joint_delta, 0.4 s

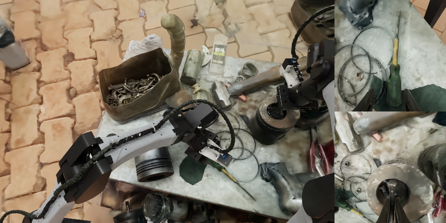R joints -6 113 112 -76 -4 -14, 424 -351 180, 24 4 -97, 14 -99 -1, 9. L joints -51 135 111 -42 34 69, 269 -165 62, -22 -61 -76, -82 53 -19, 43. Camera 61 -34 776, 45 5 -89, 10 -99 0

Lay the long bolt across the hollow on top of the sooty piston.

R500502485525501500491 L497513509504503514499
